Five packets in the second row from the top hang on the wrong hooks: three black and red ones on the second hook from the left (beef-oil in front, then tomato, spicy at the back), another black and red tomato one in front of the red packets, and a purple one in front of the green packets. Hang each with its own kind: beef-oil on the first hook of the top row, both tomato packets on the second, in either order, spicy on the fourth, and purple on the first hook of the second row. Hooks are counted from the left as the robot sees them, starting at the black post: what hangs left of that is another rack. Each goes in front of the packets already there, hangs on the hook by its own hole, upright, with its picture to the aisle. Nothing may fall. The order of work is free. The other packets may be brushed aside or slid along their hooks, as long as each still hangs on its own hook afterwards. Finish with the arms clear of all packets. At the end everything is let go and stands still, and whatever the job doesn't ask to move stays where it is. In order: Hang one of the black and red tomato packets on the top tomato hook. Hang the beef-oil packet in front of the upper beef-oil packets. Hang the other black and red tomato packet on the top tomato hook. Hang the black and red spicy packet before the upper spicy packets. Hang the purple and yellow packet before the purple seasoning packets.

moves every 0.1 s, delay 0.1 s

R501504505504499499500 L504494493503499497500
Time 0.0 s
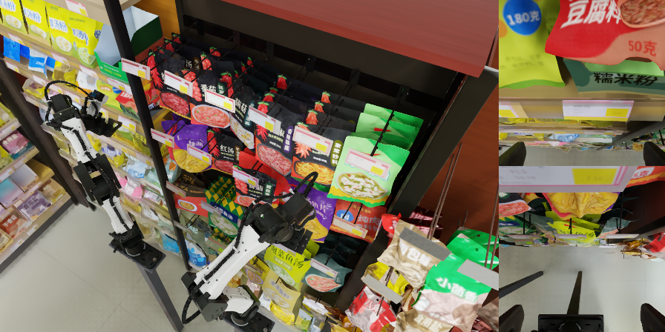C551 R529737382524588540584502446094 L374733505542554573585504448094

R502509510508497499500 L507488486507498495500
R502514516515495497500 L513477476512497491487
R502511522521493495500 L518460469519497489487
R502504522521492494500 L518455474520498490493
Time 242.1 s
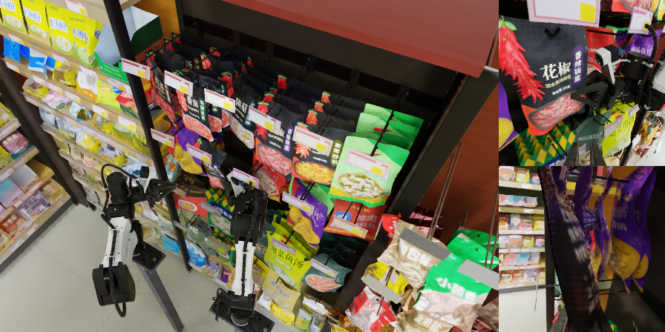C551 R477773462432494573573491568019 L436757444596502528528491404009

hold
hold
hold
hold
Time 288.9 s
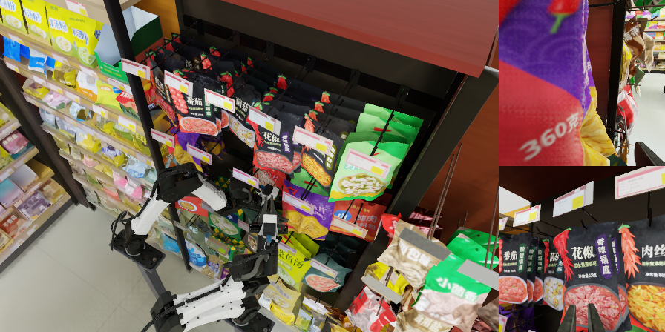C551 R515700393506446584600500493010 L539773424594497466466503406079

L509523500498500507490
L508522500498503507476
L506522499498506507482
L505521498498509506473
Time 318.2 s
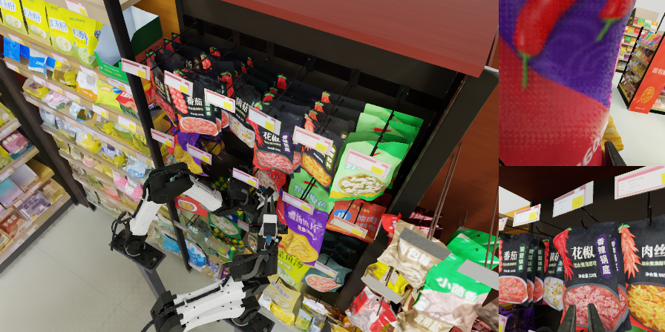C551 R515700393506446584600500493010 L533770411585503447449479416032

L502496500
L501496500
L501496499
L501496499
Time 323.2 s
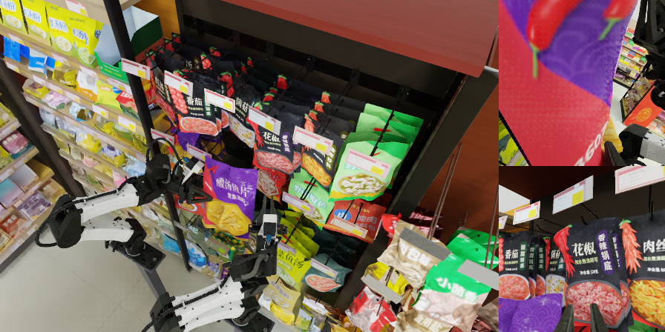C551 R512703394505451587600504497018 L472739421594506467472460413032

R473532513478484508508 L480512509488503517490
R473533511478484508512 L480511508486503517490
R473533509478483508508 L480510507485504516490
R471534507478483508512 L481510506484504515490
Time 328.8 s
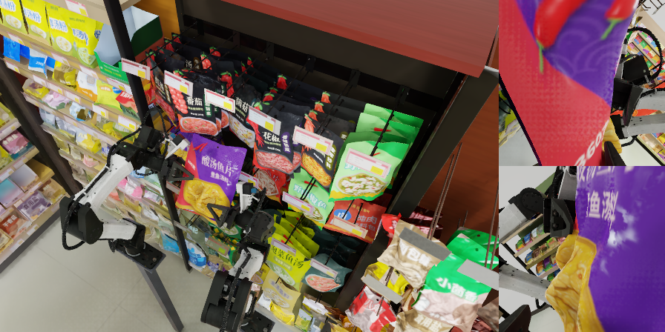C551 R472741416417491555542555572083 L458732434593522470489439422031

R501503508501503505500
R503503506500505505500
R503504506499505504486
R503505506498504504486
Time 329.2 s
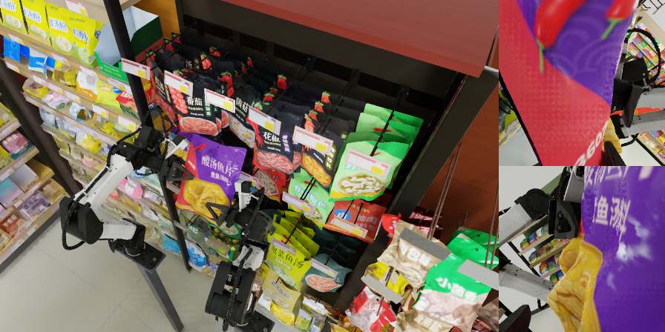C551 R472740416416489553540553575077 L458732434593522470489439422031

R503506506497503504474
R502506506497502504482
R501503504497501503472
R501501502499501502481
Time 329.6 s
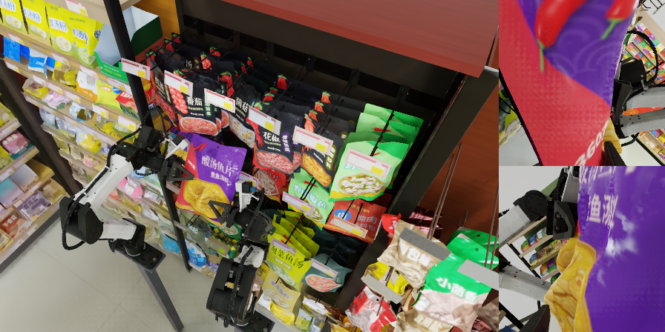C551 R472741417417488554539555573043 L458732434593522470489439422031

R501501502499501501474
R500501501499500501479
R500501501500500500472
R500501501500500500474
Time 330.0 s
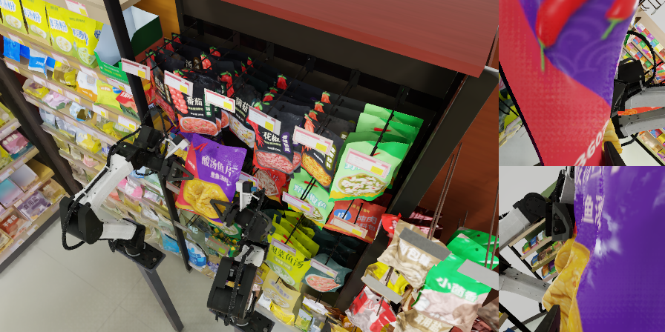C551 R472741418417488554539557573034 L458731433593522470489439422031

R500501501500500500467
R500501501500500500467
R500501500500500500467
hold
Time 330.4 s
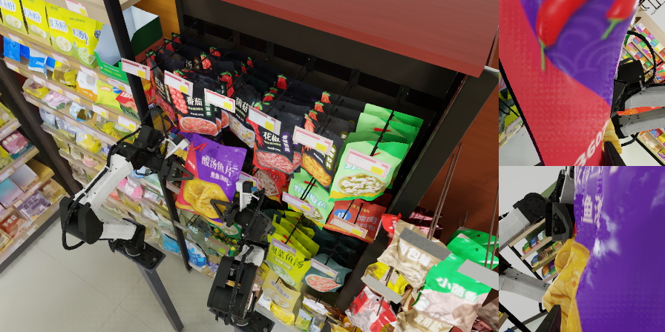C551 R472741418417487554539557573034 L458731433593522470489439422031

hold
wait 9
L500501500499499500514
L500501500499499500510
L497500501501496503527
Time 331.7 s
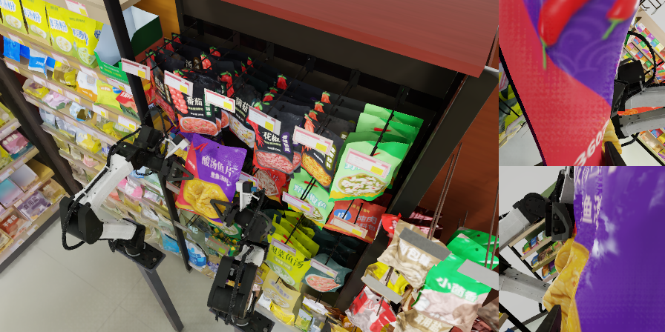C551 R472742417417488554539557572033 L458731434593522471489439421042

R500497501 L493501501502493505517
R500495501 L484498500504488509516
R500493501503500499490 L475497502505483513507
R500493501503501499490 L466494500504480515500
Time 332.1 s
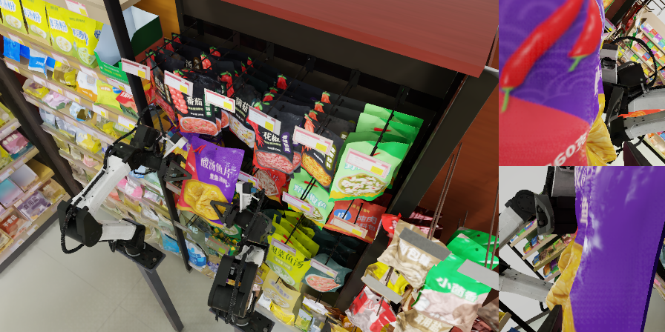C551 R472743417416489554538559571032 L455727435595525480497444417065

R501493501503501499490 L460497497503480517500
R502493501503501500490 L464506497498481512500
R502492502 L470516498493482507500
R501492501503501500490 L477527502488482501491
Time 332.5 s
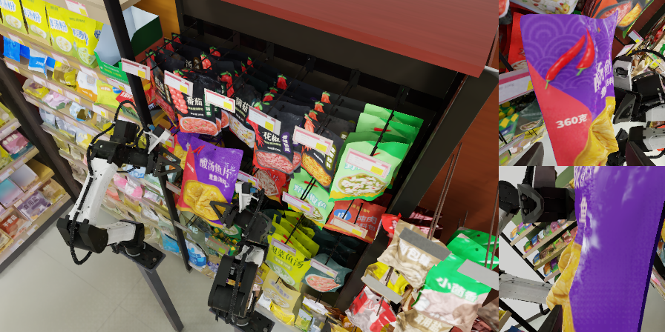C551 R471743417416489553538559571032 L445722438595532504520452415065

R501492501504501499490 L482531507486481496491
R502493501503501500490 L484531511485481492489
R501494501503501500490 L485524515486481488494
R500495500 L484519518488480486492
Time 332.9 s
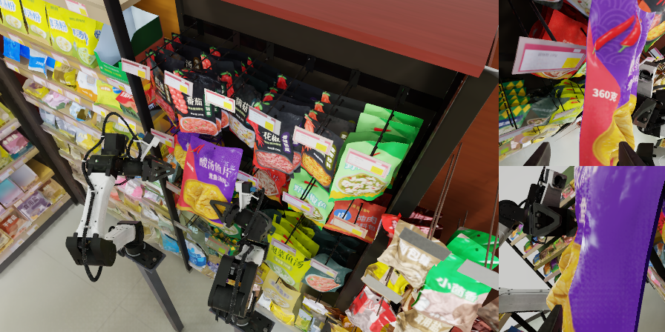C551 R471742417416488553538558572032 L438730440593529522535443425051

R500497500 L483517518489481485495
R498502499503501499490 L481518519489481485491
R495507497504501498490 L479517519489482484494
R488519493508502496490 L478519519489482484491
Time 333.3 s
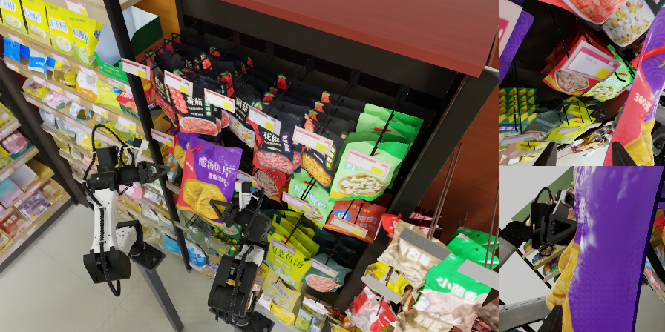C551 R471742418416488553539555574032 L431736447588517543542431441040

R480531487511502494490 L476519518489482484494
R476543487511502493490 L475520517490482484491
R477546490511502491490 L473519517490482484494
R481545500512502489490 L472521515490482484491
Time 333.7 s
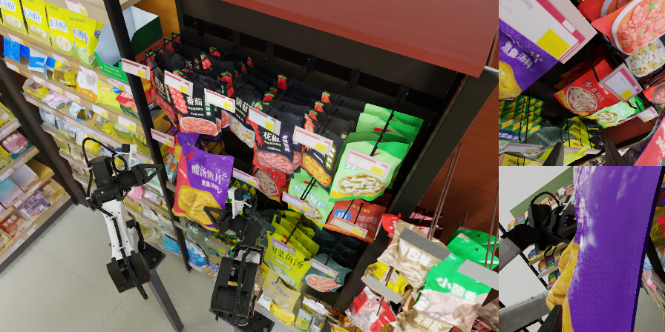C551 R463751415415488551541546579032 L423742452579509560542420457028

R483548508510502488490 L470520515490482484494
R489538506507502490490 L479515510492488488500
R489537505507501489490 L479516509493488488494
R487538505508500488490 L476518509493487487494
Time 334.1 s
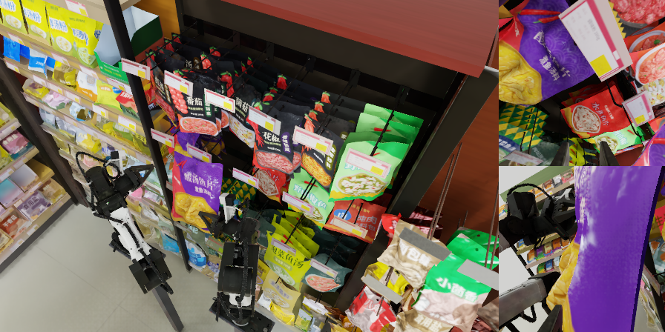C551 R461760419416491553547537580032 L417745455571505570538414466021

R487537503504499490490 L478519509493487489500
R486539506504498490490 L475518509493486488494
R486535508507497489490 L473518509493485487494
R487529506506496490490 L476519507494487489500
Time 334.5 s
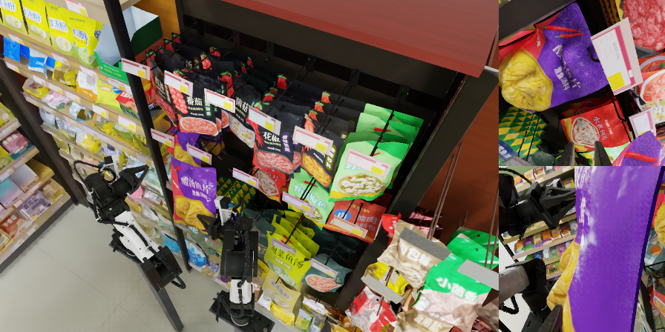C551 R458772423416499554551534579031 L410749458561502579533409476013

R486529506508496490490 L478517507494488489500
R485530506510495489490 L481515505496489490500
R486528503507494491490 L484515505496491492500
R484528504507494491490 L488512504497493494500
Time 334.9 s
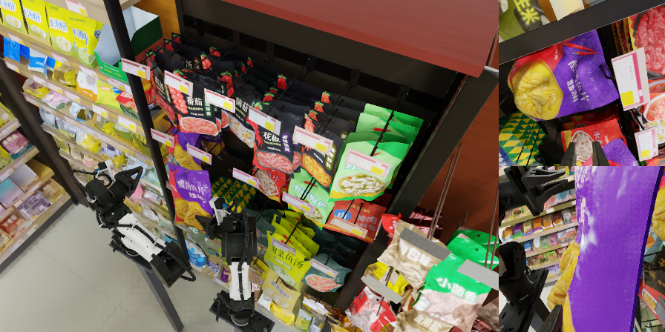C551 R455782428416506555554527580031 L405752459553500585527405483013

R482525505508494491490 L492508503498496496500
R475520510504495495490 L493509503498496497500
R472513510500496499490 L493510503498496497500
R470502511498497503490 L493511504498496497500
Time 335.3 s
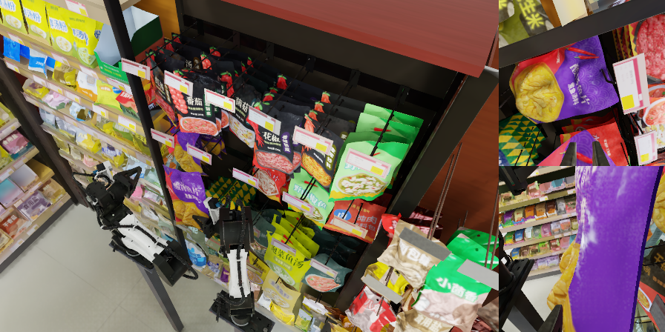C551 R450788434417510555556521580031 L404752459553500585527405483013

R470498513495498506490 L493510504498496497500
R470498513493499508490 L495506503499497498500
R470500513491500509490 L496502502499497499500
R470501513490500510490 L496500502
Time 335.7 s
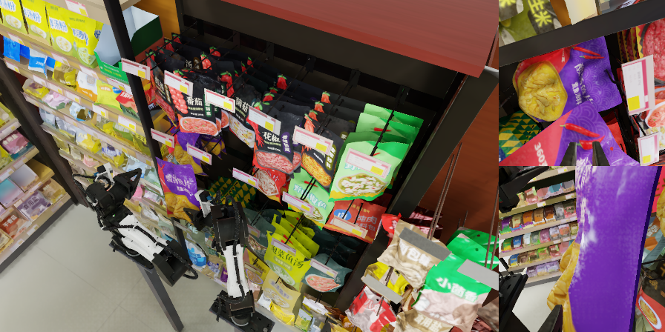C551 R441787442418507557556527578031 L404755459552500585524404486013

R472499513491500510490 L497500501
R480499507494500508490 L498500501
R483500505495499507490
R484501503496499506490
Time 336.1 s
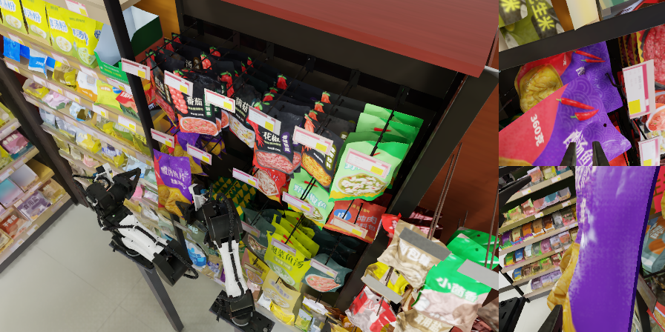C551 R435786448420504560557536573031 L403755460550500587524404486013

R482500503497498506490
R483498501498497505490 L501498499
R486498498499496504490 L501497499
R488499497499496504490 L501497499
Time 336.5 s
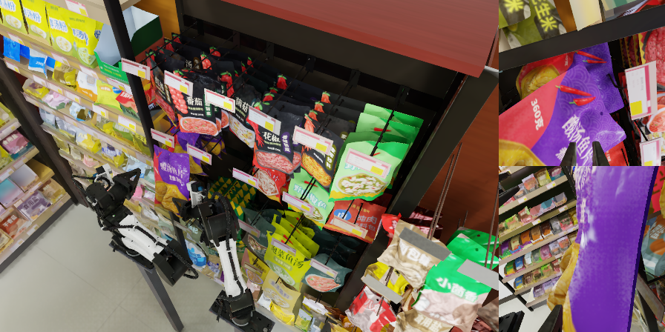C551 R431785452422502563558541570031 L403755460550501587524404487013

R488501496498496504490 L501497499
R486501496498496503490 L501497500
R485500496499495503490 L501498500
R486499496500495503490
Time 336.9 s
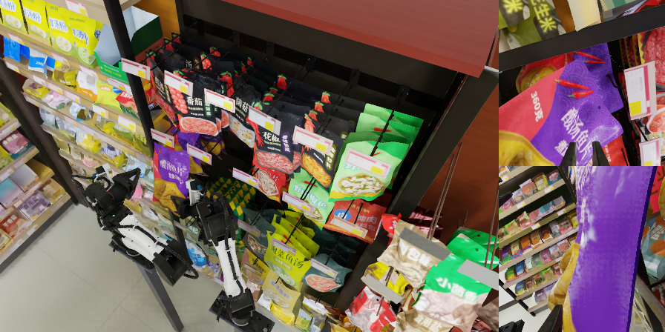C551 R429785453423502564558544568031 L403755460550501587524404487013

R489501495500495502490
R492502493500495502490
R493502491501495501490
R493502491501494501490
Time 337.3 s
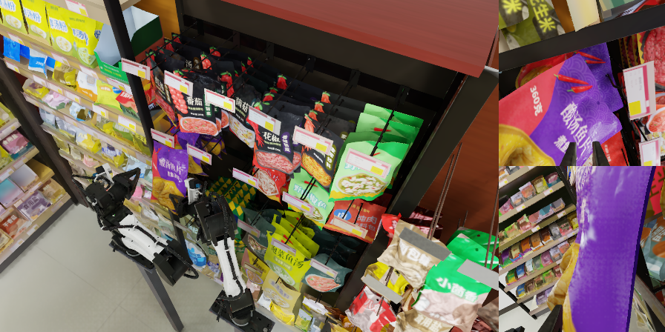C551 R429785454424502564558546567031 L403755460550501587524404487013

R492501490502494501490
R492501490502494501490
R492499490502494501490
R494495492503495501490
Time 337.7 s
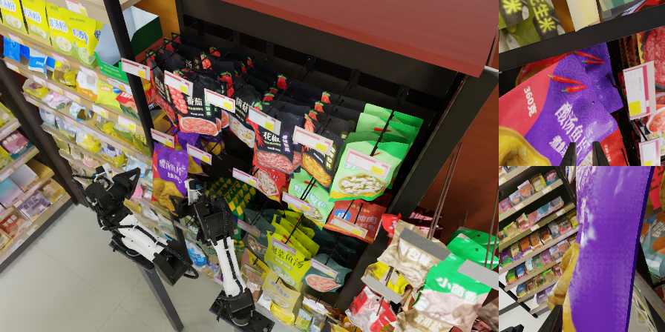C551 R428787453423503564558547567031 L403755460550501587524404487013

R496492493504496502490
R498493495503497501490
R499495497502498501490
R500498498
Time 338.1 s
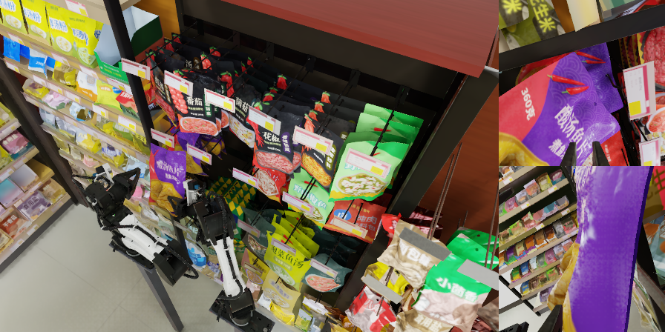C551 R427786452421501561555546570031 L403755460550501587524404487013

hold
hold
hold
hold
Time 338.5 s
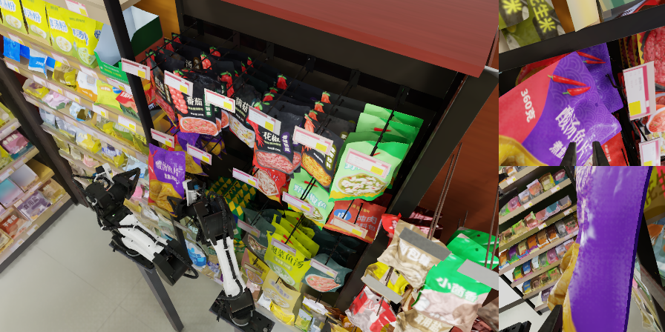C551 R426785452420500561554546571031 L403755460550501587525404487013

R503499501502501499490
R504499502504502498490
R506499503506504497490
R509498504508505495490
R511498504509506494490
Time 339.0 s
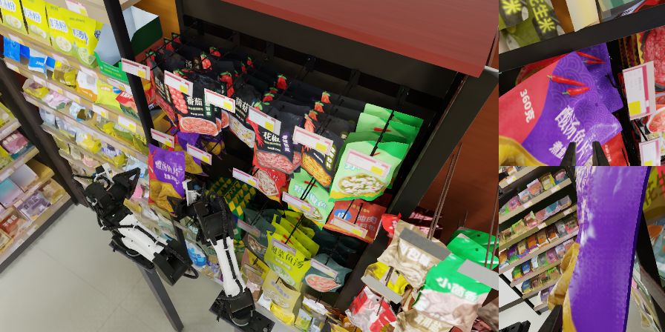C551 R426785452420500561555543572031 L403754460550501587525404487013

R513497505510506494490
R513494505509506495490
R514490507508507495490
R513485509506506497490
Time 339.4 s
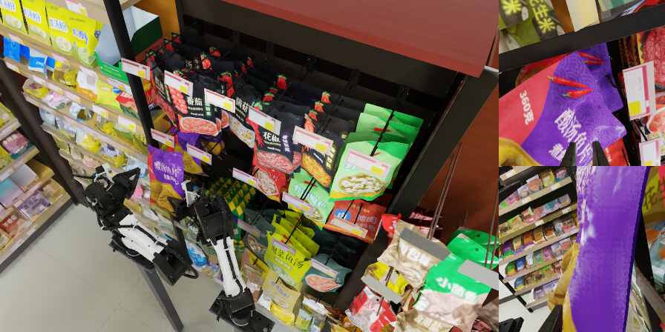C551 R427786452421501561557537573031 L403754460550501587525404487013

R512481509505506498490
R512476510504505498490
R511472511503505498490
R510473511502505498490
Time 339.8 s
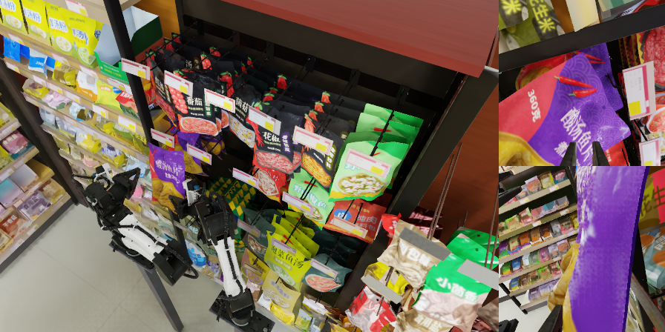C551 R429782453422499562558534574031 L403754460550501587525404487013

R508477511501504498490
R506479511500504498490
R506475512501504498490
R506473512502504499490
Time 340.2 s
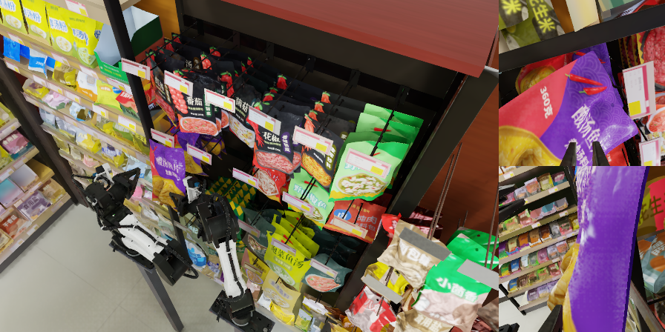C551 R429781454422501563559535573031 L403754460550501587525404487013

R506471512503504499490
R506475511503504499490
R505479510503503499490
R504480511503503499490
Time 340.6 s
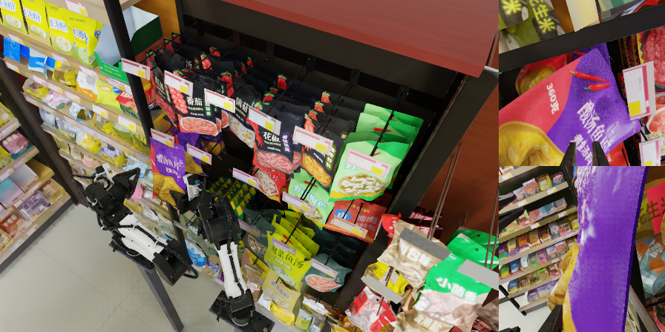C551 R430778455422501563559536572031 L403754460550501587525404487013

R503481513503503499490
R503482514503503499490
R503484514503503499490
R503486513502503499490
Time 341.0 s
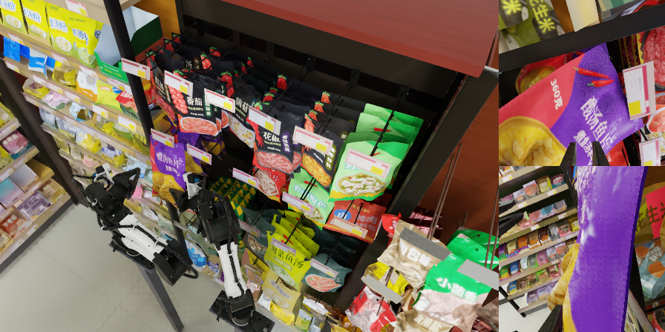C551 R430776456423500563559535573031 L403754460550501587525404487013

R503488513502503498490
R503490511501503498490
R503491510501503498490
R503492509501503498490
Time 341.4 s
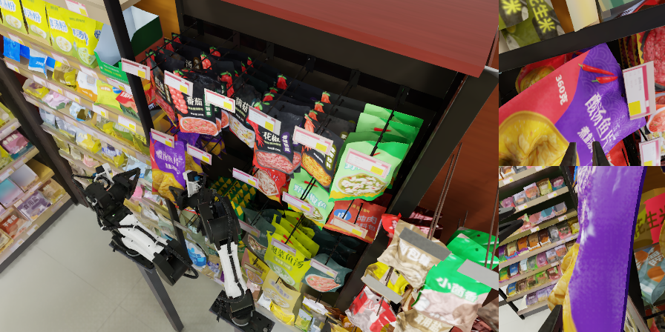C551 R430775457423499563559535573031 L403754460550501587525404487013

R503492509501503498490
R503492509501503498490
R503492509501503498490
R503492509501502498490
R503492508
R502492505
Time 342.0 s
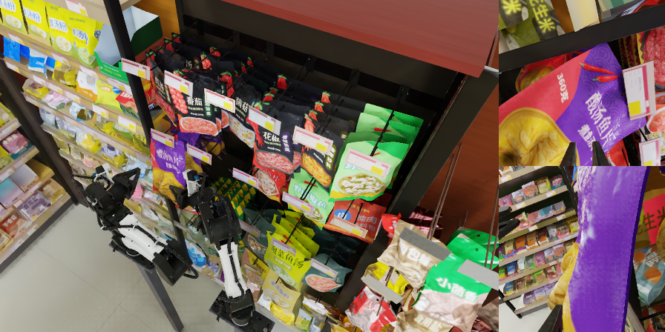C551 R430775459423500564561533572031 L403754460550501587525404487013

R501494501
R501497499
hold
R500503499
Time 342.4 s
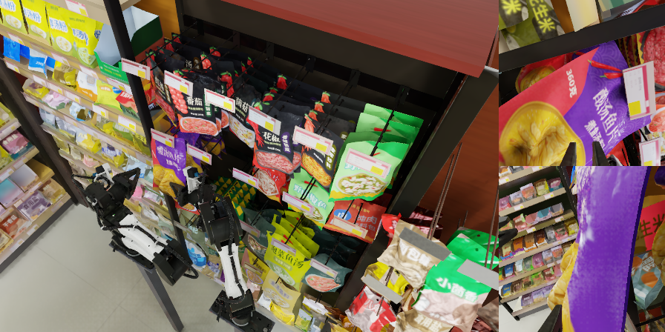C551 R430773460424499565561532572031 L403754460550501587525404487013

R500503499
R500503499
R500503499
R500503499
R500503499
R500503499
R500503499
R500503500
R501504501499501500490
R501505502499502500490
R502505503499503500490
R502506504499503500490
R502506504498503500490
R501506503
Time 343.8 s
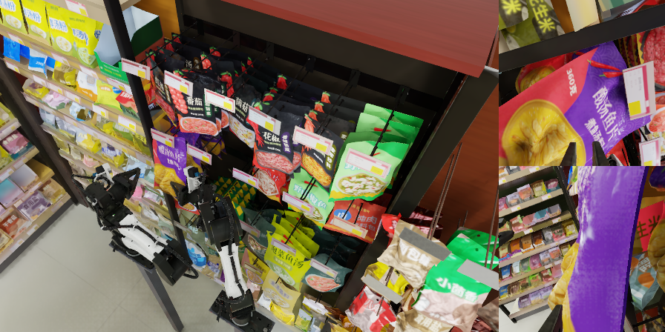C551 R431773461426499567563532571031 L403754460550501587525404487013

R501506503
R500506502
R500506501
R500506501
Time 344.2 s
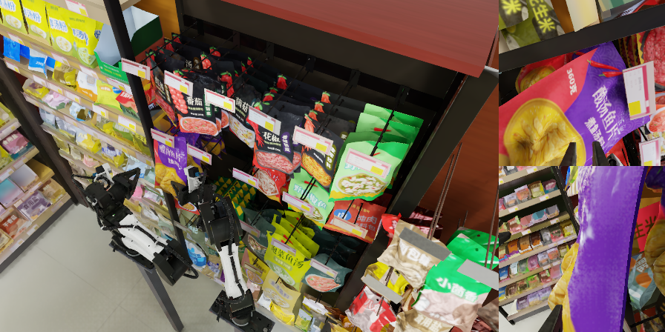C551 R432773461426499568564532570031 L403754460550501587525404487013

R500506501
R500506501
R500506501
R500506501
R500506501
R499506501
R499506501
R500505501
R500503501
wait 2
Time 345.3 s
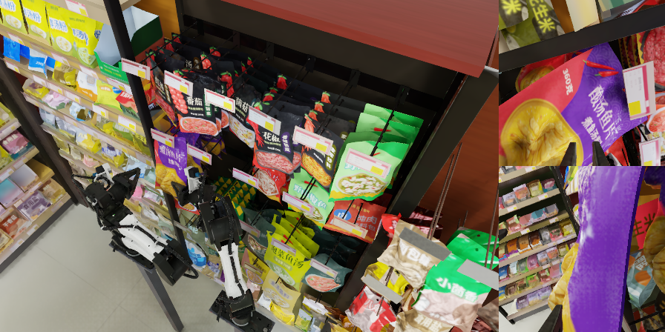C551 R432774461427500568564533569031 L403754460550501587525404487013

R500502501
R500502502
R500502502
R500501503
R501500503
R501501504
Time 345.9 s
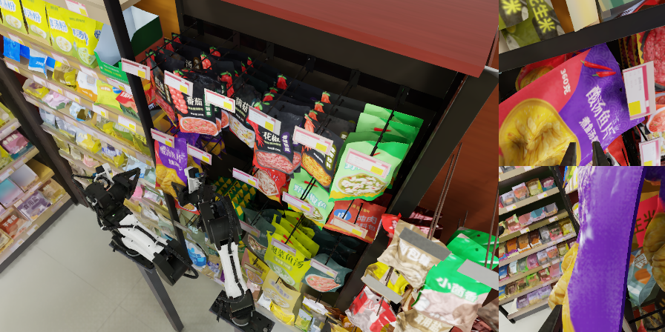C551 R431775462427501568564533569031 L403754460550501587525404487013

R501501504
R502502504
R503503504
R504504504
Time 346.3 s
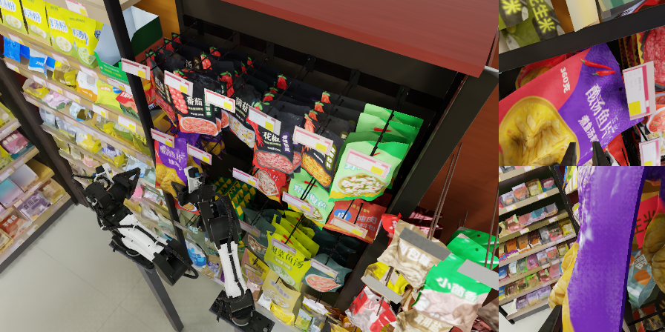C551 R431775463426500568564533569031 L403754460550501587525404487013

R505505505
R506505505
R506506506
R506507506
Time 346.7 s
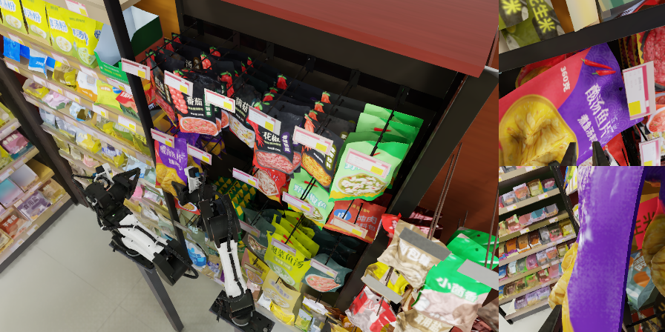C551 R431776463426499567564531570031 L403754460550501587525404487013

R507508507
R508508508
R509507508497501501490
R509507508496501501490
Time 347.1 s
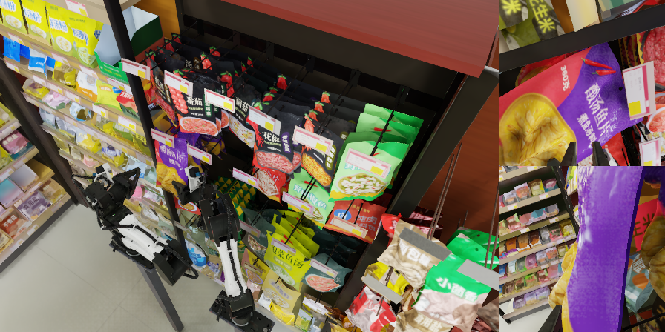C551 R432777464425498567563529572031 L403754460550501587525404487013

R509507507496501501490
R509506507495501501490
R508506506495502501490
R508506506495502501490
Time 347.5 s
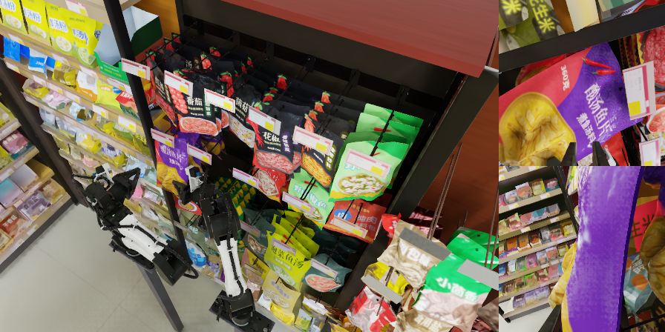C551 R433777465425498567563530572031 L403754460550501587525404487013

R506506504496501501490
R503502502
R502500501
hold
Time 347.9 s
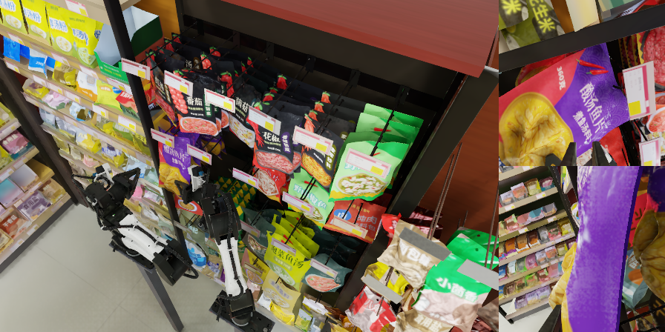C551 R434778466426500567564533570031 L403754460550501587525404487013

hold
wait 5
R500500501501500499490
R501501503
R502502506502500499490
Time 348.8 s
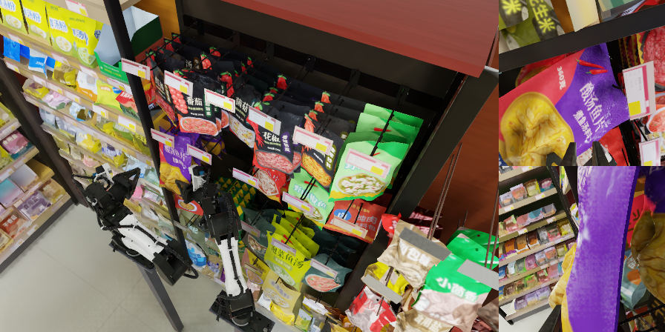C551 R434778467426500568564533569031 L403754460550501587525404487013

R502502509503500499490
R502502509504500498490
R502502508504500498490
R502502507505499498490
